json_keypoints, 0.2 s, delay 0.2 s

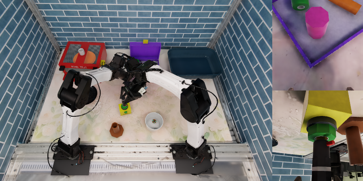R 239 49 137, -32 56 -76, -86 -51 -2, 34. L 479 34 38, 50 -38 -78, -57 -82 3, 57. Camera -118 -8 833, 51 -1 -86, -1 -100 1
{"right": {"points": [277.4, -19.2, 228.8, 262.2, 62.4, 138.0, 215.9, 34.7, 137.0]}, "left": {"points": [419.6, 79.4, 132.1, 457.0, 2.1, 39.7, 501.4, 65.5, 37.1]}}

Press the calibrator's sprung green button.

{"right": {"points": [277.2, -19.4, 227.2, 260.4, 60.8, 135.4, 213.6, 32.9, 135.7]}, "left": {"points": [385.5, 127.8, 170.2, 419.4, 26.7, 99.3, 482.5, 89.7, 95.8]}}
